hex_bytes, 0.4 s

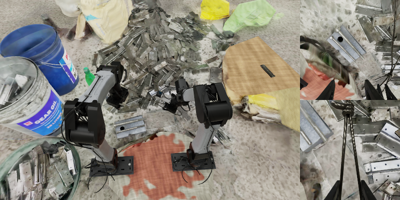R 93 831 452, -47 86 20, 39 0 92, 33. L -154 700 393, 2 100 -2, 42 1 91, 50. Camera 959, 0 86 51, 100 0 0

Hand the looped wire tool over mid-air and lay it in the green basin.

9197937929027F4670FFF6B8A5886C8157F56B0779
